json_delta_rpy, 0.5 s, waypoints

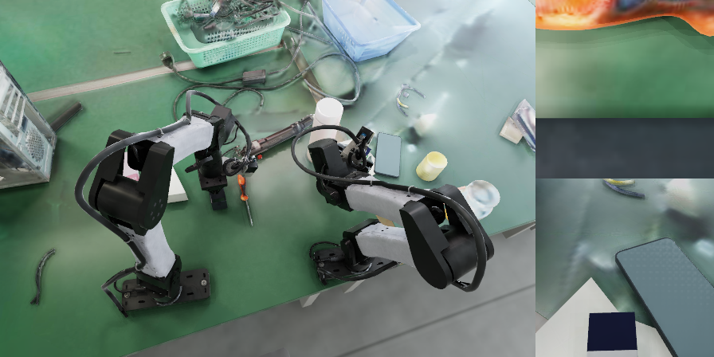R 254 -292 102, 63 -67 -40, -73 -69 1, 56. L 244 95 45, -4 3 -100, -100 -8 4, 25. Camera -197 41 865, 47 -10 -88, -16 -99 2

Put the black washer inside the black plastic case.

{"right": {"position": {"x": 0.1, "y": 0.2, "z": -0.2}}, "left": {"position": {"x": 4.5, "y": 2.6, "z": 104.3}, "rotation": {"roll": -12.3, "pitch": -4.0, "yaw": 0.1}, "grip": 0.26}}
